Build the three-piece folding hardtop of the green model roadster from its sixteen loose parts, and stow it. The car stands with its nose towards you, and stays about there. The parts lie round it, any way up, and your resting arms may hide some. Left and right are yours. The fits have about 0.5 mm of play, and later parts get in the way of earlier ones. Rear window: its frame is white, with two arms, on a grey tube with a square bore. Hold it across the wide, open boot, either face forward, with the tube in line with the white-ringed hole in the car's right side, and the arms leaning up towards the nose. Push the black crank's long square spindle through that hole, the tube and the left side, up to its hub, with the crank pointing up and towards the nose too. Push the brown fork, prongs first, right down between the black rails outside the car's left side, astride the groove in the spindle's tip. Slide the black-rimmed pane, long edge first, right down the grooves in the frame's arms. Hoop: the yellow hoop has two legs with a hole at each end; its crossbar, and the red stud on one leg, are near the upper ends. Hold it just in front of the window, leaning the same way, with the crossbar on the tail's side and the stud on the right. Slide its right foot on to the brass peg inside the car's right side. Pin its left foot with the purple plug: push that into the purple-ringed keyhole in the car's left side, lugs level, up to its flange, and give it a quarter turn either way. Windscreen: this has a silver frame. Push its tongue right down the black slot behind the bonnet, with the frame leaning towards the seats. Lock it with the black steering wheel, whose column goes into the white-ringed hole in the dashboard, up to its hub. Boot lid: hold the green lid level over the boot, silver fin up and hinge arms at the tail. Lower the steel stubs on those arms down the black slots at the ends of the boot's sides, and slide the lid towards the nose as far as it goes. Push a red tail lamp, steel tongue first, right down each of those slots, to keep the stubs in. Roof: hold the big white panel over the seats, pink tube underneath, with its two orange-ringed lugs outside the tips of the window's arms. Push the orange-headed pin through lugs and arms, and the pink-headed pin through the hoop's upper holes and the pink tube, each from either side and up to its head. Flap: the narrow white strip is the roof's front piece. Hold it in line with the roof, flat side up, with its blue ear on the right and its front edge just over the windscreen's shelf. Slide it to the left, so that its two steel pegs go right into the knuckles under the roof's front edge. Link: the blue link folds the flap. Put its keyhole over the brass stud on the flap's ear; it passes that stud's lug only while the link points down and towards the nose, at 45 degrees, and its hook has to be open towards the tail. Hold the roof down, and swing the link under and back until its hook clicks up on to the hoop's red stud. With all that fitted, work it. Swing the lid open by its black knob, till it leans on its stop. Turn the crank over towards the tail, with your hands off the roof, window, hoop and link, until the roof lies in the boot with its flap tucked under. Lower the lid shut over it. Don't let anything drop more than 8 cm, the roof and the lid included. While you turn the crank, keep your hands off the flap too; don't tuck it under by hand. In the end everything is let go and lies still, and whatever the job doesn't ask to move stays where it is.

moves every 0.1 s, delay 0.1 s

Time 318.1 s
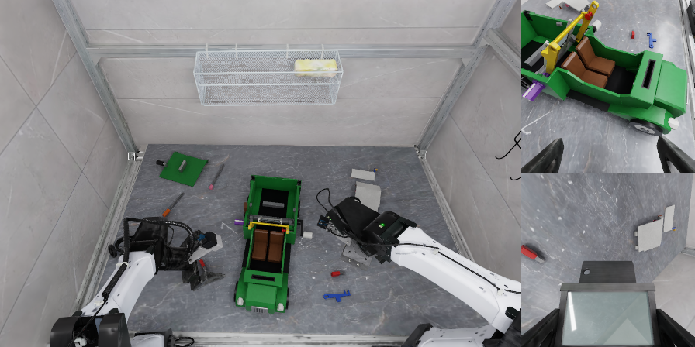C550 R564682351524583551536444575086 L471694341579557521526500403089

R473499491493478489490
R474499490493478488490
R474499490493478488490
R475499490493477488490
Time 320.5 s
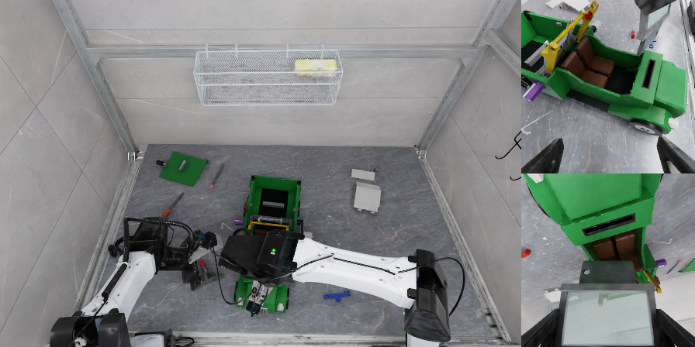C550 R505679337504586552407484533086 L471694341579557521526500403089

R493511492496487490490
R495511492496489491490
R496510493496491492490
R495511494496492493490
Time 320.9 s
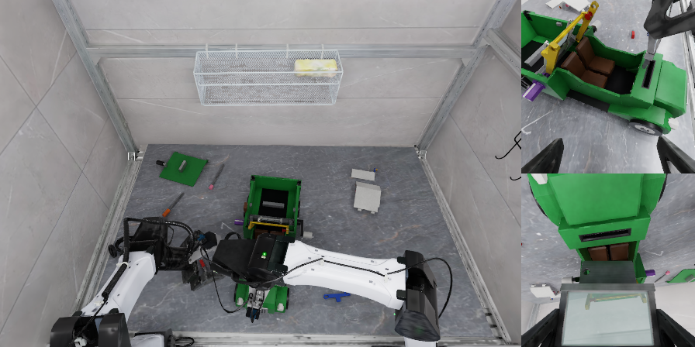C550 R501680336503586552403490522086 L471694341579557521526500403089

R495513493496492493490
R496513493496493493490
R497512494496495494490
R499510495497497495490
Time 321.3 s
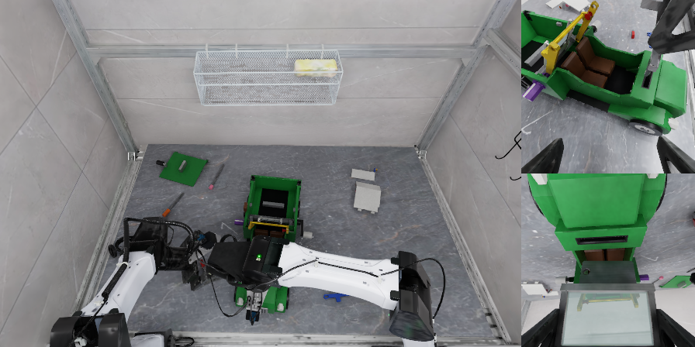C550 R499681336503586551402493516086 L471694341579557521526500403089

R502509495497498496490
R503509495497498496490
R504509495497499496490
R504509496497499496490
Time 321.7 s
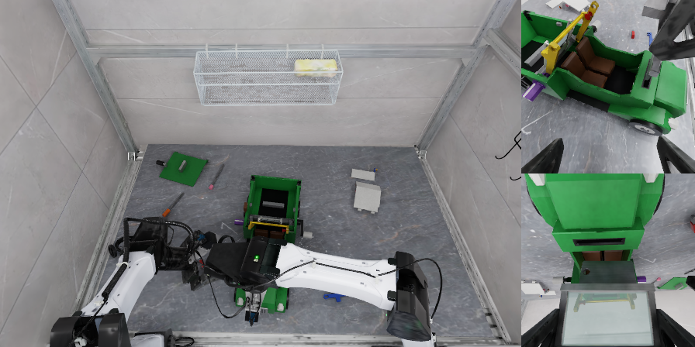C550 R499681335503586551401494515086 L471694341579557521526500403089

R504509496497499496490
R504509496497499496490
R504508496497499497490
R504509496497499497490
R504509496497499497490
R504509496497500497490
R504509496497500497490
R504509496497500497490
R504509496497500497490
R504509496497500497490
R504508496497500497490
R504508496497500497490
R504508497498500497490
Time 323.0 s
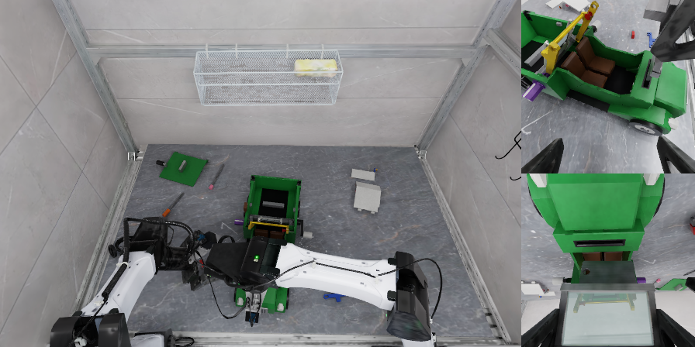C550 R499682335503586550401494515086 L471694341579557521526500403089

R503507498498500497490
R503507498498500497490
R503506498498500497490
R503505498
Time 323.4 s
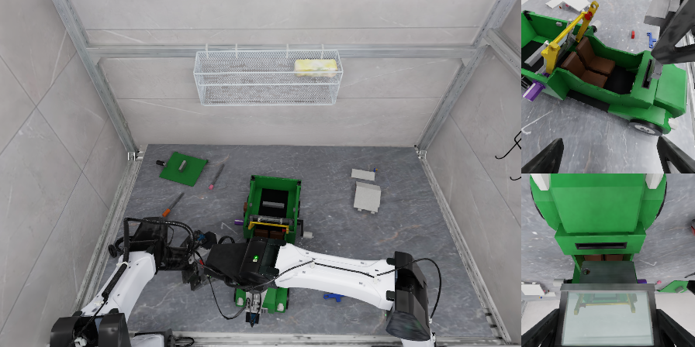C550 R499682335504587550401496515086 L471694341579557521526500403089

R503504499
R502503499
R502503499
R503506499
R503509499
R503512499
R503512499
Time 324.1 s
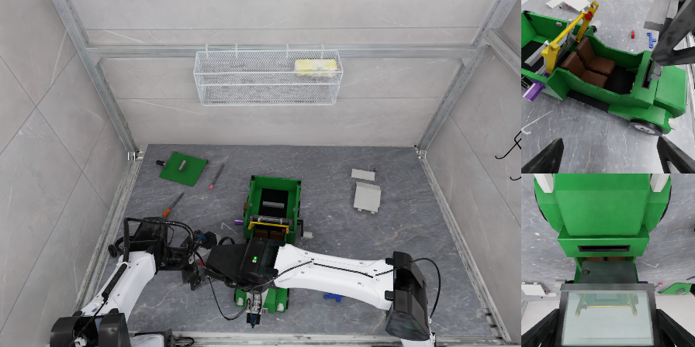C550 R500684334505587549401498515086 L471694341579557521526500403089

R501508500
R499504500
hold
hold
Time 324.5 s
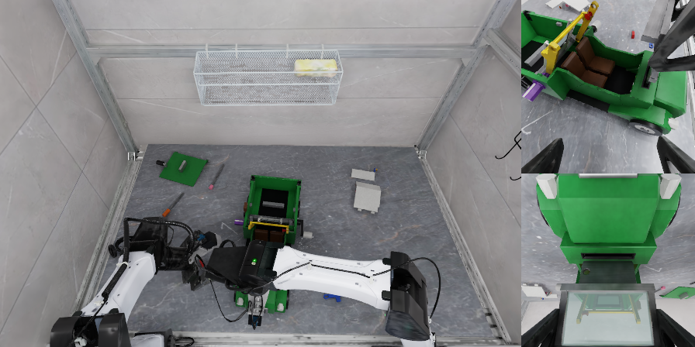C550 R500686334506587549401498515086 L471694341579557521526500403089

hold
R500502500
R500503500
R501503500
hold
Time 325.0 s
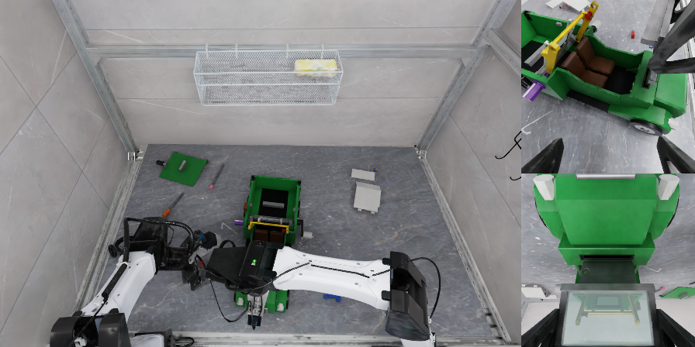C550 R500686334506587549401498515086 L471694341579557521526500403089

hold
hold
hold
hold
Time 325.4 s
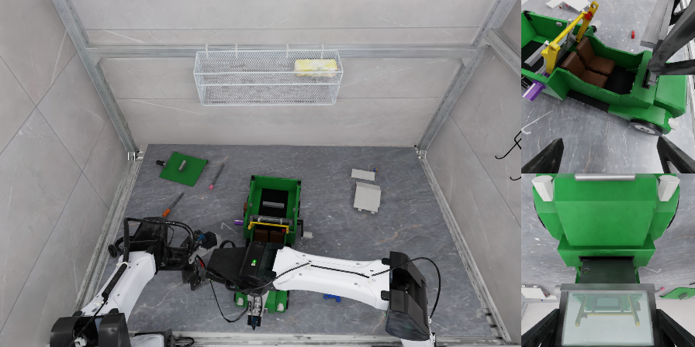C550 R500687334506587549401498515086 L471694341579557521526500403089

hold
R500498501
R500498501
R501499502
R501501503
R502503503
R501503502
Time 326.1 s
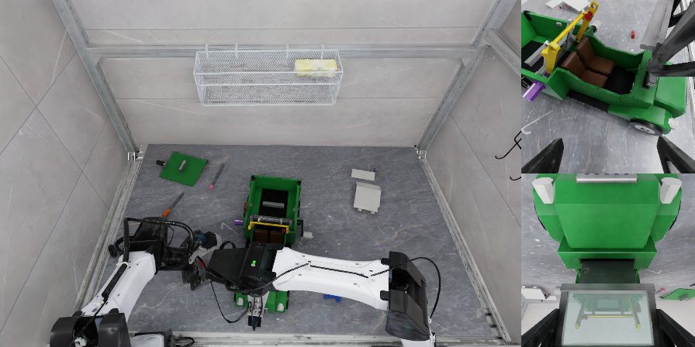C550 R500688334506587548401498515086 L471694341579557521526500403089

hold
hold
R500498501
R501498501
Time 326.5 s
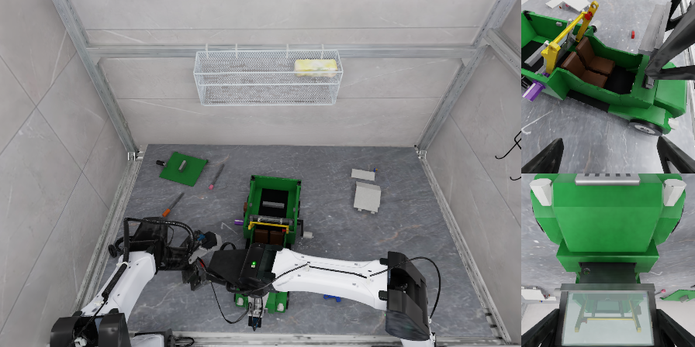C550 R500689334506587549401498514086 L471694341579557521526500403089

R500498500
R500498500
R500497500
R500497500
R500497500
R500497500
R500497500
R500497500
R500497500
R500497500
R500497500
R500497500
R500497500
R500498500
hold
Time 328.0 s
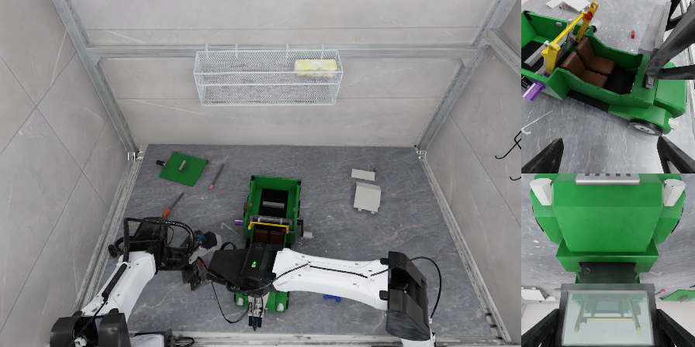C550 R500689334505587549401498514086 L471694341579557521526500403089

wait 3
R500503500
R501506500501501499490
R501508500
R501510500
R502512500500501499490
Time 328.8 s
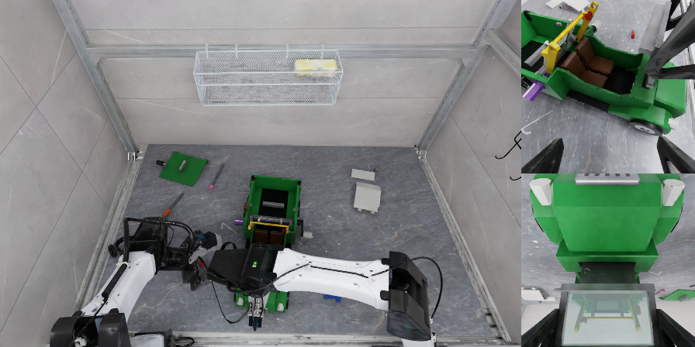C550 R500689334505587549401498514086 L471694341579557521526500403089

R501514499499501498490
R501513498
R501513498
R502516498
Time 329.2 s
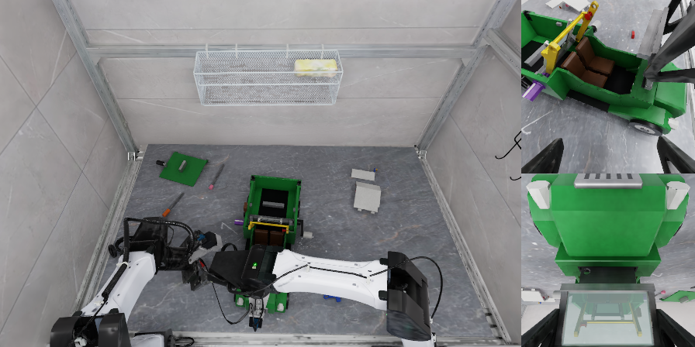C550 R500691334505587549401498514086 L471694341579557521526499403089

R502518498498501498490
R502516497498501498490
R502516497498501498490
R502518497498501498490
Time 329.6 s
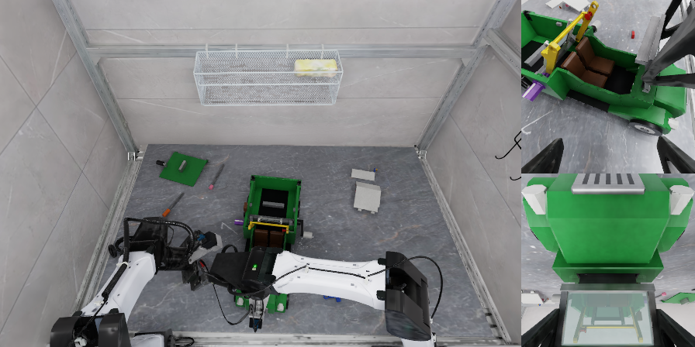C550 R500693334505587549401498514086 L471694341579557521526499403089

R502517498498501497490
R503517496497501497490
R504518495496501496490
R505520494496500495490
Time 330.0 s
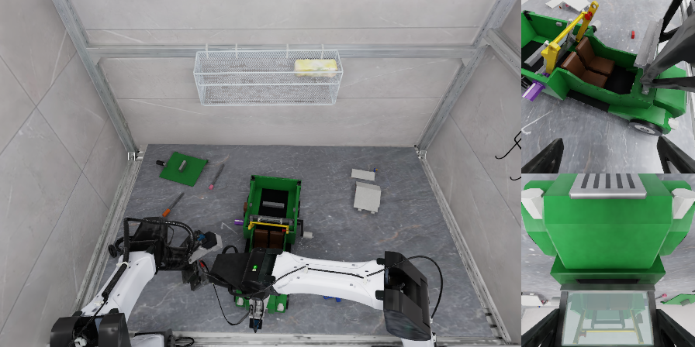C550 R500694334505587548401497514086 L471694341579557521526499403089

R505519494496500495490
R505519494496500495490
R505517495496501495490
R504514496497501495490
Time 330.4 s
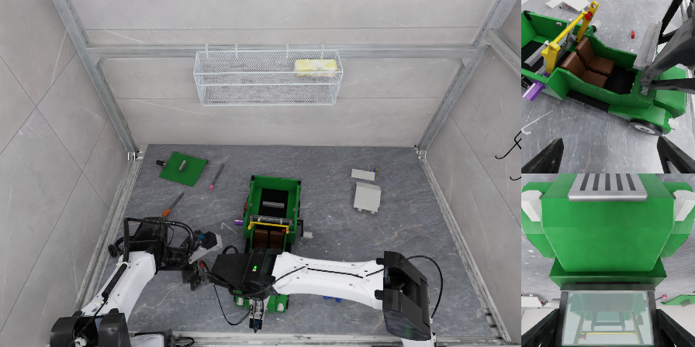C550 R500694334504588548401497515086 L471694341579557521526499403089

R503512497498501496490
R502509498499501497490
R502509499499501497490
R502506500500501498490
R500504501501501499490
R500502502
R500502502
R500502502
R499502501
R499502501
R499502501
R499502501
R499502501
R500502501
R500503502
R500503502
R500503501
R500503501
R500504501
R500503502
R500503502
R500504502
R500504501
R500504501
R500504502
R500504502
R500504502
R500504501
R500504501
R500504501
R500504502
R500506500500500498490
R501508497499500497490
R501510495498499497490
R501510496498499497490
R502512495497499496490
R503515494496500496490
R503516493496500495490
R504518492495500495490
R505519490494499494490
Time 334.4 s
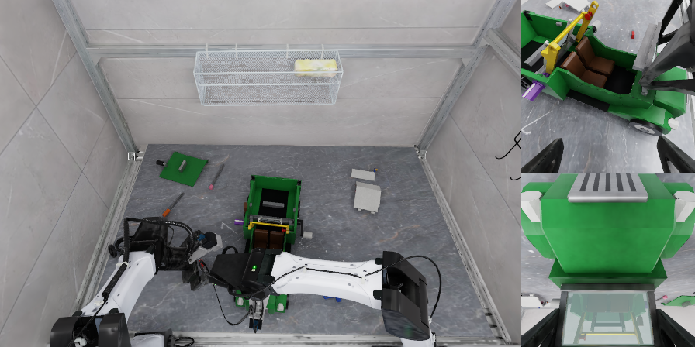C550 R500695334505588548401498515086 L471694341579557521526499403089

R505519490494499494490
R505518491495499494490
R504516492496499495490
R503513494497500496490
R503511495498500496490
R502509496498500497490
R501506497499500498490
R500504498500500499490
R499501499501500499490
R499500500
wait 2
R499502500
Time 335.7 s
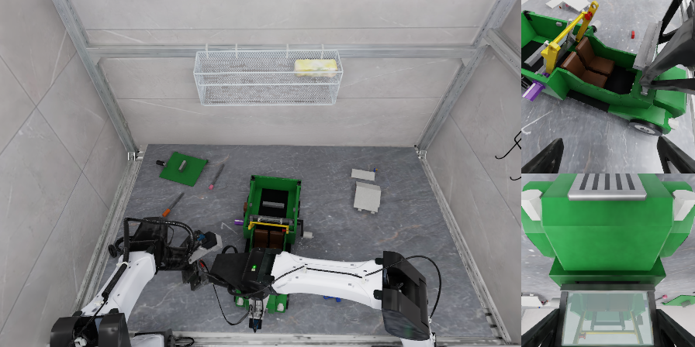C550 R500694334505588548401498515086 L471694341579557521526499403089

R499502500
R499503500
R499503500
R499503500
R499503500
R499503500
R499503500
R499503500
R499503500
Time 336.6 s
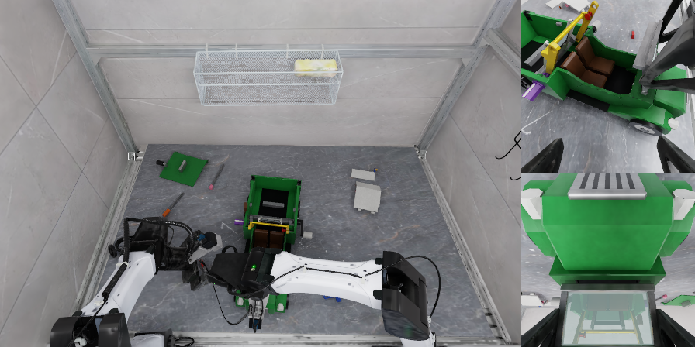C550 R500694334506587548401498515086 L471694341579557521526499403089

R499502500
hold
hold
hold
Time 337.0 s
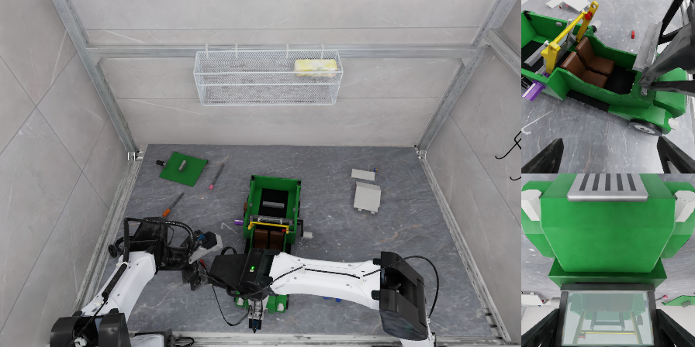C550 R500695334506587549401499515086 L471694341579557521526499403089

R500501500500500501514 L486502503496498507477
R500501500500500501509 L473504507492496513477
R500501500500500501508 L461505510490495519488
R501501499 L455506510489494522500
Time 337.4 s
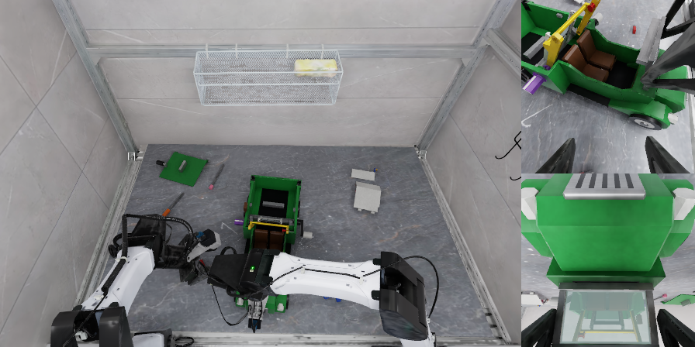C550 R499694335505587549401498515093 L466694344574564520529496404067

R502500499 L454509505487495524500
R503499500499500498500 L454511502485495524500
R502492495 L453511502485495525500
R500485490498500499500 L452510501485494525500
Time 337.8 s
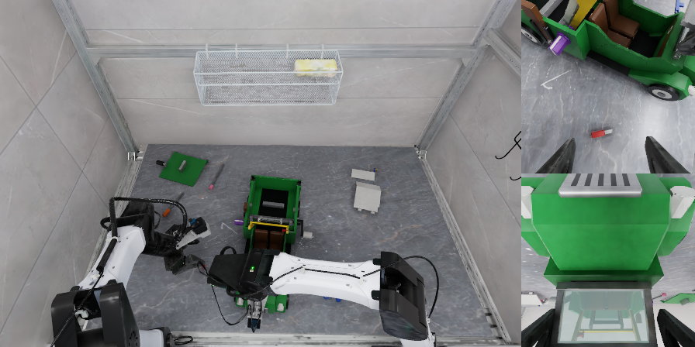C550 R499694335505587550401498515093 L454696348558580516536492407067

R500480486 L451509501485494525500
R500479484 L450508502485494525500
R501478484 L449508502484494525500
R502478484 L449507502484493525500
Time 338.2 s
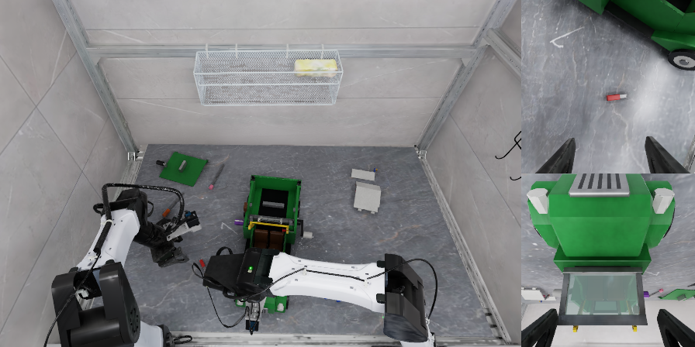C550 R497687331504587550401496514093 L441698351539592509543490410067

R516482494496507501500 L448506501484492525500
R528486504494513505500 L448505500484492525500
R537488510493518508500 L447504500483491526500
R540485512493521512500 L447504499483491526500
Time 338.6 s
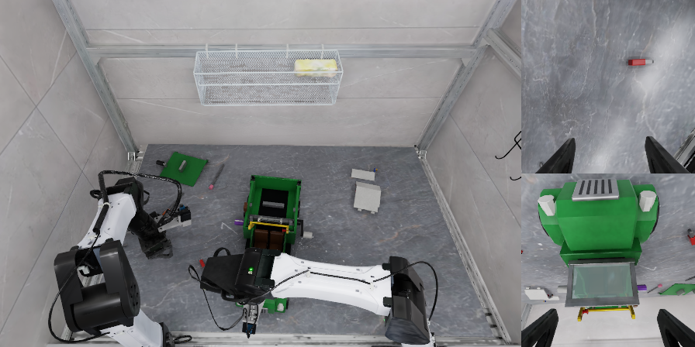C550 R499684330505587548402494520093 L429699354521598500549489414067

R538483512493522515500 L447503499483491526500
R534486510493522516500 L446502498484491526500
R531490509493522516500 L446501498484491526500
R529492509493521517500 L446500498484491526500
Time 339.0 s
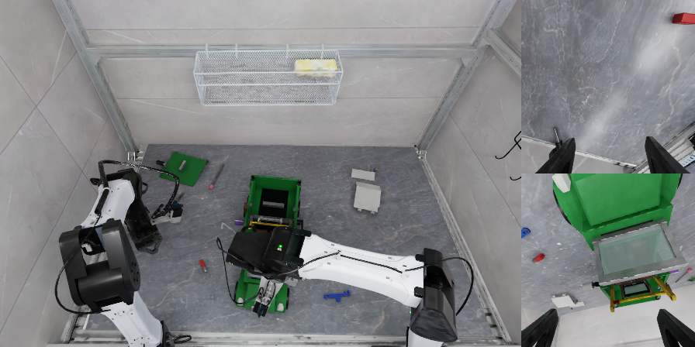C550 R513680337505590543412484544093 L414701357497599486558490419067

R529493509493521517500 L447499498483492526500
R528492509493521518500 L447499498483492526500
R527492509494521518500 L447498497483492526500
R526493509494521518500 L447497496483492526500
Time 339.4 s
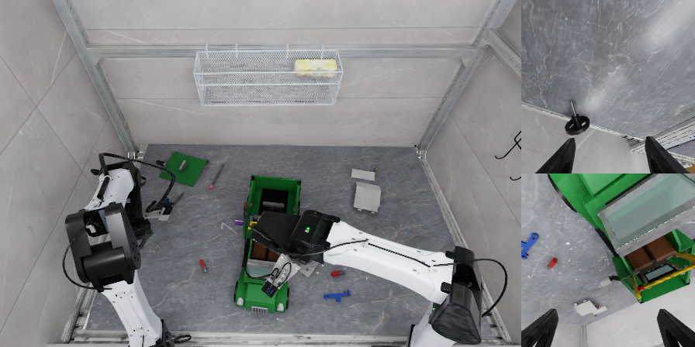C550 R523678342502592539427475563093 L401703361478594473566494425067

R526494508494521518500 L451495495484492524500
R526494509494521519500 L456494494485493522500
R525494509494520519500 L464492491487495519500
R524494509494520519500 L470492490488496516500
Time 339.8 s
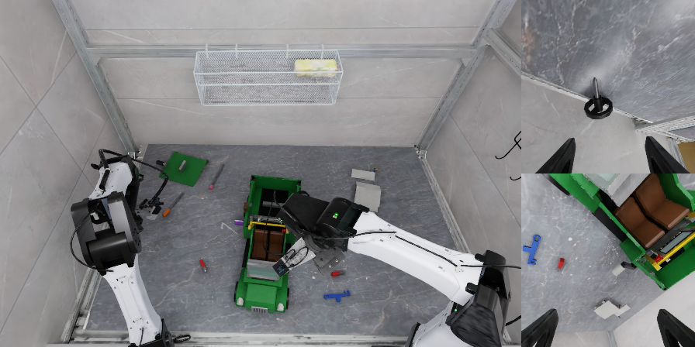C550 R534677346498594535447469579093 L390704363464585462571499430067

R523495509495520519500 L478492489490497512500
R523496508495519519500 L484492490492498509500
R523496508495519519500 L488493490494499507500
R522495509495519519500 L489493491495499506500
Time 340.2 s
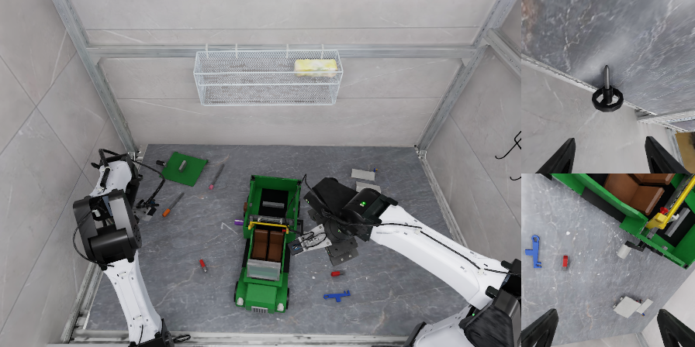C550 R544677351493594533471467590093 L387704362460581458573500431067

R520496509496519519500 L490494492495500505500
R520497509496519519500 L490494492495500505500
R520497509496519520500 L491494492495500505500
R520496510497519520500 L491494492495500504500
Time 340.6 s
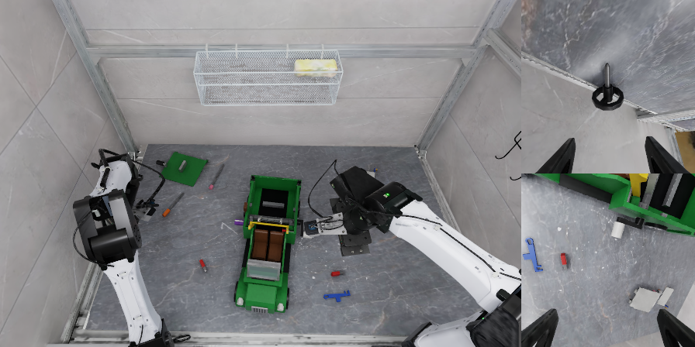C550 R554677355488594531496468595093 L387704362460581458573501431067

R519495510497518520500 L491494492495500504500
R518495510498518520500 L491494492495500504500
R518496510498518520500 L491494492495500504500
R519496510498518520500 L491494492495500504500
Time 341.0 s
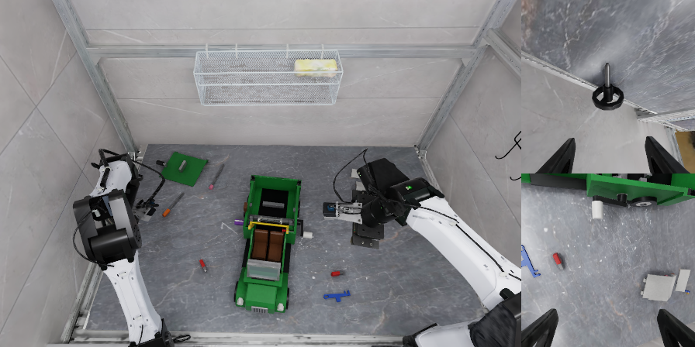C550 R563678359483594531522473594093 L387703362459581458573500431067

R518496511498518520500 L492495493496499504500
R518496512499518520500 L494497495497499503500
R517498512499518520500 L497499497
R518500513499518520500 L499500499
